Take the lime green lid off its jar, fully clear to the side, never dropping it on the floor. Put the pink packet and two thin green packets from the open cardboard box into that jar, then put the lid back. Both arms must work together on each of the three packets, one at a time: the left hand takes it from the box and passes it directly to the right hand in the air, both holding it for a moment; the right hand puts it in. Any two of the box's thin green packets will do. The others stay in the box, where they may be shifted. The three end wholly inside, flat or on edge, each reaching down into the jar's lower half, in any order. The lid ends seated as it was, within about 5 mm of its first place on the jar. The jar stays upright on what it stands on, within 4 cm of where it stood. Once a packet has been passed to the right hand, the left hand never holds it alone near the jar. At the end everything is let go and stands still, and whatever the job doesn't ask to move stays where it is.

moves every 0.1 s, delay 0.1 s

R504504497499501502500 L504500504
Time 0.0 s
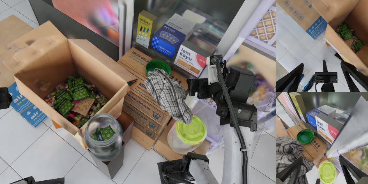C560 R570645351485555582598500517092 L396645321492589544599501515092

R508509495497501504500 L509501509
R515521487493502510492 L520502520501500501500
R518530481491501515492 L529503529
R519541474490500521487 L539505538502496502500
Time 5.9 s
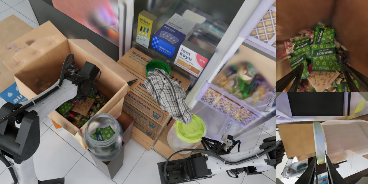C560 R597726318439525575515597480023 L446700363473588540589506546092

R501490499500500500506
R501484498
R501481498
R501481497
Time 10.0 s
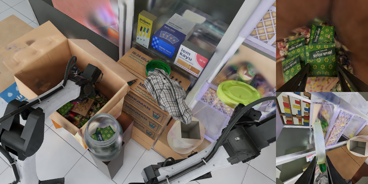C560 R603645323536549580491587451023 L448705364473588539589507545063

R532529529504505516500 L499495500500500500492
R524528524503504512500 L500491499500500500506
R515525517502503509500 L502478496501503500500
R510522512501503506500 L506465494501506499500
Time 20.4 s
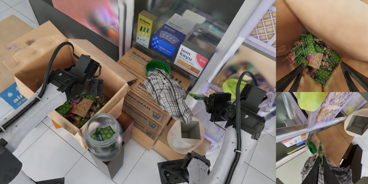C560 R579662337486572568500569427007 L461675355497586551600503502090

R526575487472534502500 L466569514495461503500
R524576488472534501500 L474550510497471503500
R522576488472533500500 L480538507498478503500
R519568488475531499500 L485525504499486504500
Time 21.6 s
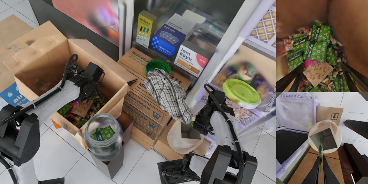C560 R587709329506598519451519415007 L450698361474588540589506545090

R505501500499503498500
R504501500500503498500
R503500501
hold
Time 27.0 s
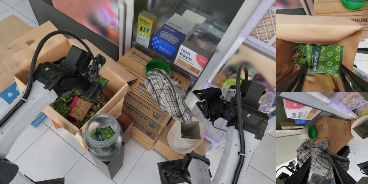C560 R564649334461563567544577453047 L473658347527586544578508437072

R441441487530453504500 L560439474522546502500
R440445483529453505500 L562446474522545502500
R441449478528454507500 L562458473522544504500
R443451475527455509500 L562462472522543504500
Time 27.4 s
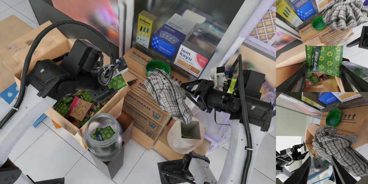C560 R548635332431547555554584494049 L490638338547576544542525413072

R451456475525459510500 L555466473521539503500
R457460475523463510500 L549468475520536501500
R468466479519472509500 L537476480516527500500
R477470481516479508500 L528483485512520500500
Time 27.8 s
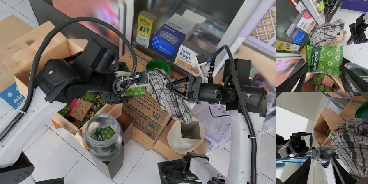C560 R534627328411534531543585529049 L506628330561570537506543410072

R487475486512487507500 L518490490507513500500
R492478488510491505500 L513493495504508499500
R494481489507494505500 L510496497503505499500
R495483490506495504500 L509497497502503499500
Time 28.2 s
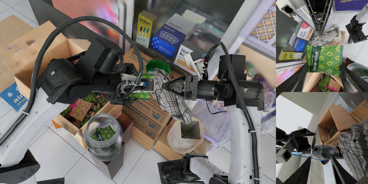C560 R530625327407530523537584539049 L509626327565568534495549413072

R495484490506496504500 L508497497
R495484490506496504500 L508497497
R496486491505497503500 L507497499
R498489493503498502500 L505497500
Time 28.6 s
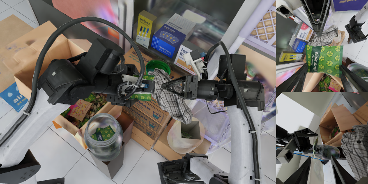C560 R530623325406528522535584542049 L511626326565568534493550414072

R499494496 L503498500
L501498500
hold
hold
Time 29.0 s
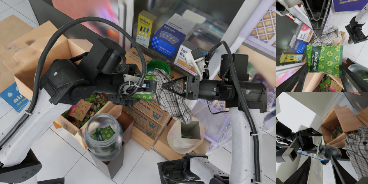C560 R529620324406525521532583545049 L512626327566567534493550414072

hold
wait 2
R498501500497502499500
R495500500494504499500
R489500501490508498500
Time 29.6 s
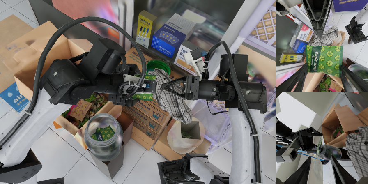C560 R528620324405525521532582547049 L512626326566567534493550414072

R484505503483512497500
R482513508479513497500
R483519515477514497500
R488521518481513497500
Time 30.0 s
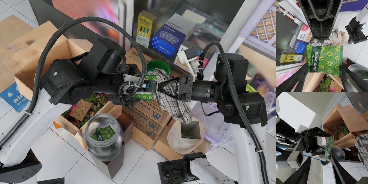C560 R522616320406526522534583545049 L512626326566567534493550414072

R492521519485512497500
R497518516489509498500 L501499499
R499518514491507498500 L503498497
R499517512492505498494 L503498496
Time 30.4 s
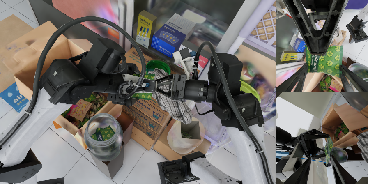C560 R519617322408528526536586536049 L511626327565568535494551414072

R499517512493505498494 L503498496
R499516511494504498488 L503498497
R499513511495503498488
R500509508497503498488 L498502503
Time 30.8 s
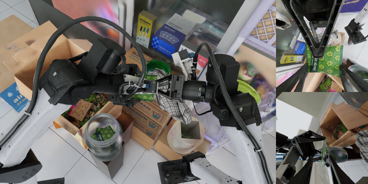C560 R519619323408530526538587531037 L512624326568566533492551414072

R500505506498502499488 L497504504
R500503502499501500488 L497504504
R500500501500500500488 L497505504
R500500500500500500489 L497504504
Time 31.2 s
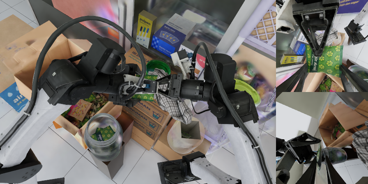C560 R519621325409532528539587528018 L512624326568566532492551414072

R500500499501500500491 L497503503
R500500499500500500493 L497501502
R500501500500500500495 L497500502
R500501501500500500495 L498500501
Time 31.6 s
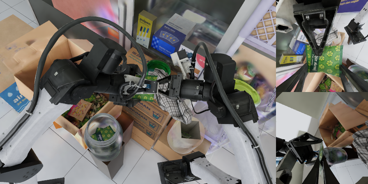C560 R518621325409532527539588528006 L512625326567567533492550414072

R500501501501500499495 L498500501
R500501500501500499495 L498500501
R500500500501500500504
hold
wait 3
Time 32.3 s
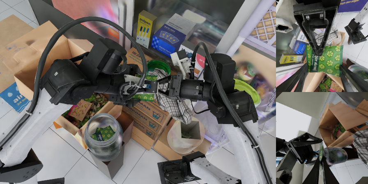C560 R518621325409532527539588528006 L512625326567567533492550414072

hold
R501500500
R502500500 L498499499
R511497498500501499500 L491498499499499500514
R519495497500502499500 L484496499499499500512
R531490499499508501500 L471497504497495500514
R537479500501512504500 L462498508495492499507
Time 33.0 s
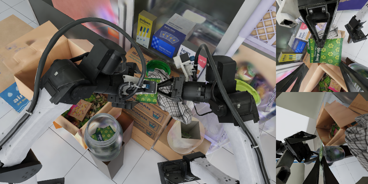C560 R523625326412537530543588520005 L510627327564569534493549413086

R542481505497521505500 L456510518490487499500
R544484509495527505500 L454521526486482498500
R547489512492533506500 L454533531482478498500
R549493513489537507500 L457538532481476497500
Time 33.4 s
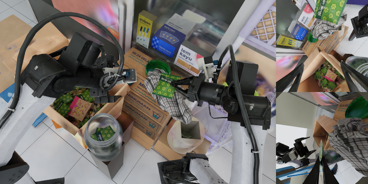C560 R539625331423539550545589501005 L493631335555573539509542410090

R552502515486540507500 L458541528481475496500
R555510515483542507500 L459543525482474496500
R558524514480543507500 L459547517482473497500
R560536513477544507500 L460550513483472498500
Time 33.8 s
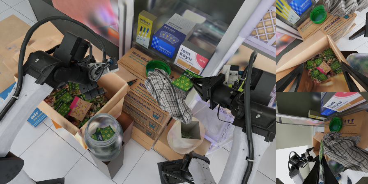C560 R556627336448544573537589473005 L478648346542582539537524410090

R558549508475543506500 L461554506484471499500
R557555504475542505500 L462556503484470499500
R550563497474540505500 L463559500485470500500
R543566492473539504500 L465560501486469500500
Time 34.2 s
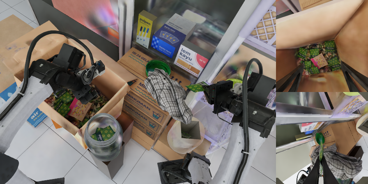C560 R573644339476563574515577439005 L464668348528590534563510423090

R534570488472536504500 L467562502486469501500
R528572486472533504500 L468562504486469501500
R521574485472531504500 L473560507487471502500
R516575485472530504500 L476563506487474502500
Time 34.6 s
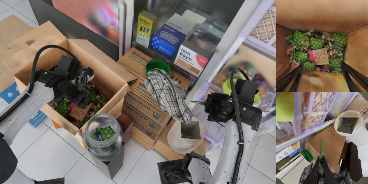C560 R581669336493583555490554416005 L453686349516594530584503445090

R513576486472529503500 L483551504489480501500
R512575486472529503500 L488537502491486500500
R511568487474527502500 L494522502495492500500
R510561487477525502500 L498515501496496499500
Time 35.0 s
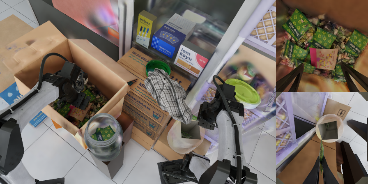C560 R584697331498597525468523408005 L448699351508597524593502463090

R509541491484520500500 L499512500497498499500
R507528493489516500500 L500512500497499499500
R506512497495511499500 L500512500497499499500
R504505499498508499500 L500512500497500499500
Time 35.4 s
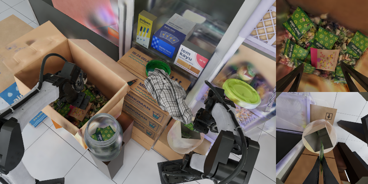C560 R586712328499600506454505411005 L447700351507597524594502465090

R503500500499506499500 L500510499497500499500
R503500501500506499500 L501507499
R503500501500505499500 L502502500
R502500501500505499500 L502500500
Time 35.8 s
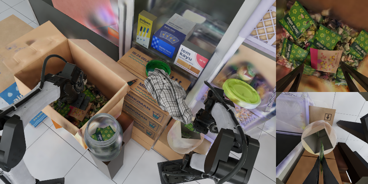C560 R586712328500600505451504413005 L447703351506597522594502466090

R502500500500504499500
hold
hold
hold
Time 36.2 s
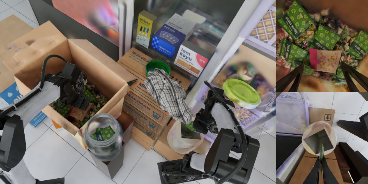C560 R587712328501600505448504415005 L447703351507597521594501466090

hold
R500501500500499500506 L501500499500501502500
R499503500 L501501498500501504500
R499508499499499499500 L502503494500501509500
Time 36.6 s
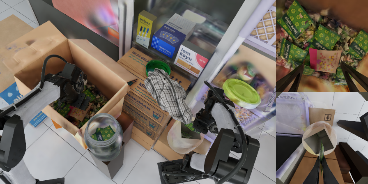C560 R587712328501600505448505415005 L447703351507597521594500466090

R499513498 L502505490500502513500
R499521498497500498500 L503508488500502516500
R499526498497500497500 L502511488500502516500
R499531497496500496500 L498515491500500513500
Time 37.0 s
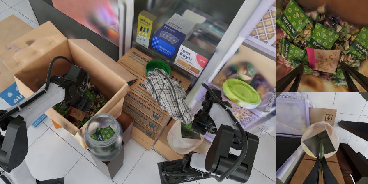C560 R587717329503600505448506415005 L449704349499598522592509463090

R500534496495500495500 L496515495500499510500
R500536495495501495500 L495513499501499507500
R501538495494501494500 L495510501501499505500
R501537495494501494500 L494506501500500504500
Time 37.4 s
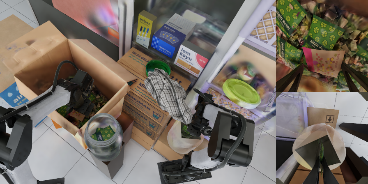C560 R587729329508600502449506414005 L448709348492597521591516463090

R501535495494501494500 L493504501
R501529494495501495500 L493503502500501501500
R501524494496501496500 L492503502499501499500
R502515496497500497500 L493504501497502495500
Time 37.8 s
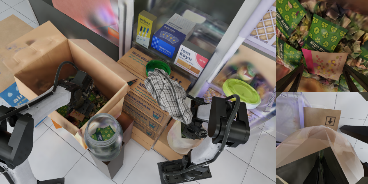C560 R587741329513599498449505414005 L447710349491597521592516463090

R501510496498500497500 L496506500495503492500
R501505498 L499507499495504490500
R500502498 L502507499495505490500
R500501498499500499514 L504504498496505492500
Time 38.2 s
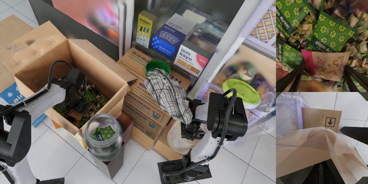C560 R587745328515599496449505414005 L445711350499598518593508463090

R500500498499500500513 L504504497497504494500
R500500498499500500508 L503503498498503496500
L501503498498502498500
R500495498 L500503497
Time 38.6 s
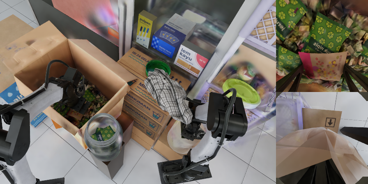C560 R587745328516599496449505414017 L446712350506599516592501460090

R500490499500500501500 L500503498
R500476500502500503500 L500502498499501500495
R500462503505500505500 L499502498499501500495
R499448508508498507500 L499501498499500500492
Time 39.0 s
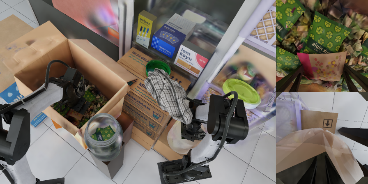C560 R587741326514599494448502414018 L446712350507599515591500459087

R499440513511496509500 L499501498499500501492
R496433518515488508500 L500500499499500501492
R494428523520482508500 L500500499500500501492
R490423523524473506509 L500496499500500500495
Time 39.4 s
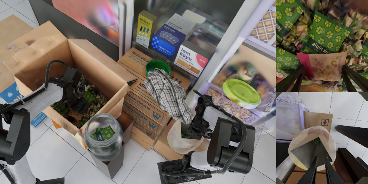C560 R586723324508600499451503413018 L446712350507599515591500459082

R487421521527467505509 L500492498500500500506
R482419519529462503510 L503478497501502500500
R479417517531459501506 L506465496503504500500
R476416516532458499509 L515444496507510499500
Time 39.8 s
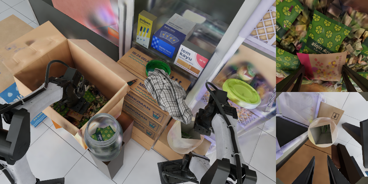C560 R582699327500597524476523406030 L446712348507599512591499458082

R474415515532457498506 L522425500514515498500
R471415515532457497508 L533408507521522495500
R469416515533456496506 L540401510525527493500
R465417513534456496509 L543402510526530493500
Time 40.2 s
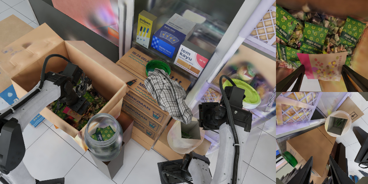C560 R576675330489587548511549414041 L451696344509599514584500446082

R461418511534456496506 L546405505525532494500
R456421507534456497507 L550408502525532494500
R452424504534456498505 L553409500526533494500
R448432499532455500505 L558413495526534494500
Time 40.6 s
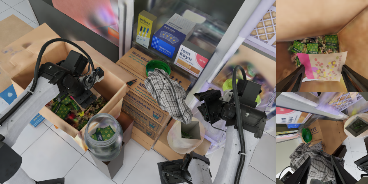C560 R567653333469571564542570442051 L464673346520594528564509424082

R445437495531454502500 L561416490525534494500
R441443489530453504500 L564425484524534495500
R440445485530453506500 L567434481523534496500
R440449480529454508500 L567444477522533498500
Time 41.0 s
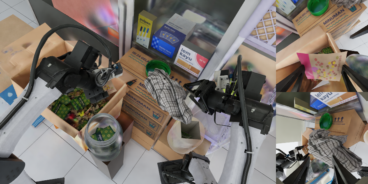C560 R552638333441555560557580482055 L483650343537584539536526410082

R443451477528455509500 L567447473522533498500
R450455477527459509500 L559449471521530497500
R457458479525463510500 L551451471520527496500
R468465482521472509500 L536460477515520496500
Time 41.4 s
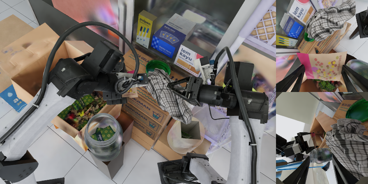C560 R536629329417540538550584522055 L504638335551576540506543410082

R477469484518479508500 L526468481512515496500
R486475486514486506500 L515477488508509497500
R492477488511491505500 L509481491506506497500
R495479490510493504500 L506482493504504496500
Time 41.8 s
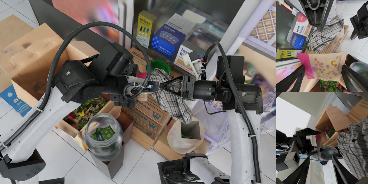C560 R529626327409533526541583537055 L511633331557573539494551414082

R496481491509495503500 L504483493504503496500
R496482491508495503500 L504483493504502496500
R497483491507495503500 L504483493503502496500
R497486493506496503500 L503483494503502496500
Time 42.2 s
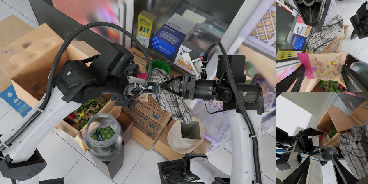C560 R529623326408531525539582542055 L512632331557572539493552415082

R498492495503497502500 L501487496502501497500
R499497497 L500495497
R500498499 L500498498
L500498499
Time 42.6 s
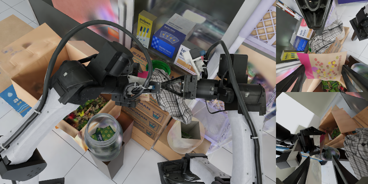C560 R528621325407528523536581546055 L512629330560570540493554416082

hold
hold
hold
hold
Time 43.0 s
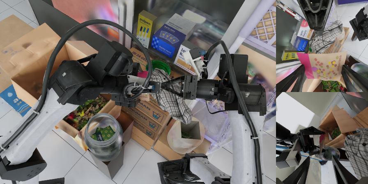C560 R528620325407528523536581547055 L512628329560569540493554416082

hold
R497501502
R494502504499499499500
R486505507498498498500
R481509510496498498500
R478512511494500497500
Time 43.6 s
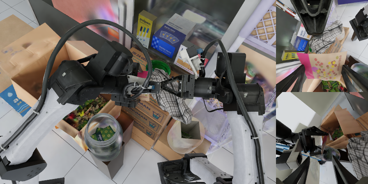C560 R525619325406527520534578553055 L512628329560569540493554416082

R479519512490502497500
R484521512489504497500
R490521512490506497500
R495517509492506498500
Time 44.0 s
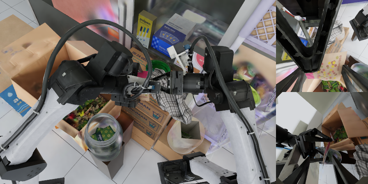C560 R518620327405528516532578553055 L512628329560569540493554416082

R499514506493505498500
R500512504494504498494
R500510503496503498494
R500510503496502499488
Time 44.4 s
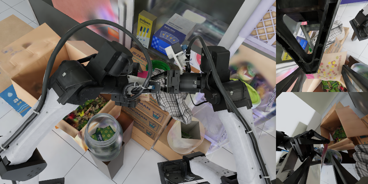C560 R517621328406529518534580550051 L512628329560570540493554416082

R500510503496502499488
R500509502497502499488
R500505501499502499488
R500502500500501500488
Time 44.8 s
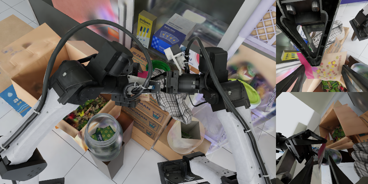C560 R517624329407531518536581546033 L512629329560570540493554416082

R500500500501500500488
R500500500500500500488
R499500500500500500488
R500500501500500500491
